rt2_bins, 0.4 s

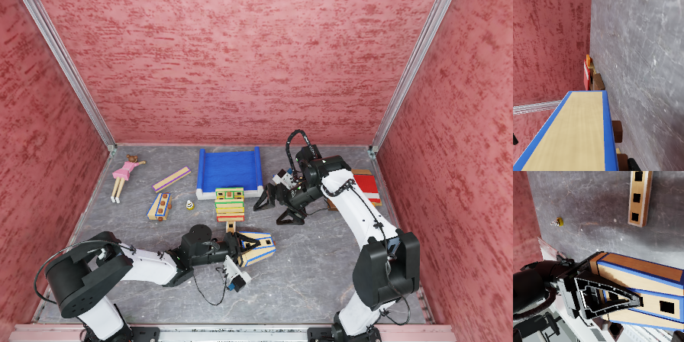R 277 -98 215, -10 73 -68, -1 -68 -73, 95. L 228 -55 108, 27 -92 -28, -9 26 -96, 42. Camera -126 -62 893, 64 0 -77, 0 -100 0

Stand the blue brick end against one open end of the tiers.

0 125 121 122 113 170 90 0 128 128 128 129 129 128 255
